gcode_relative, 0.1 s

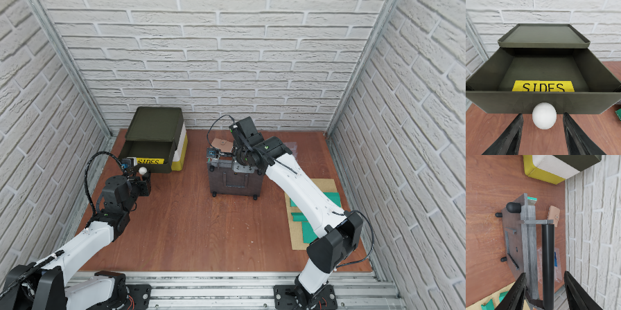R 373 -83 280, 59 21 -78, 80 -7 59, 46. L 370 274 177, 94 -2 -33, -2 -100 1, 52. Camera -124 -56 905, 63 -1 -78, 0 -100 1

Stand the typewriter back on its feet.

T1 G91 G1 X0.9 Y0.2 Z-1.0 A0.0 B0.0 C0.0 S45.7
T2 G91 G1 X-0.4 Y-0.1 Z7.9 A0.0 B-0.4 C0.0 S51.5
